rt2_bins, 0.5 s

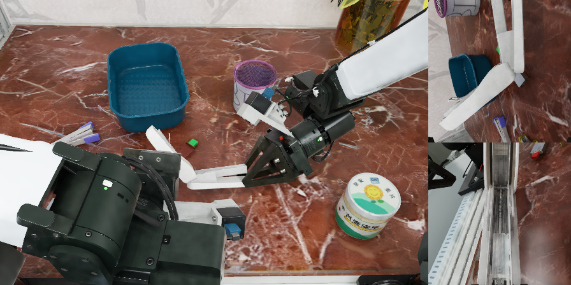R 177 -45 83, -43 84 -32, 79 19 -58, 29. L 106 82 155, 80 -14 -59, -59 7 -81, 93. Camera -164 24 571, 65 -2 -76, -1 -100 2

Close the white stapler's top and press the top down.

0 128 128 129 129 129 127 255 129 130 127 128 128 128 0
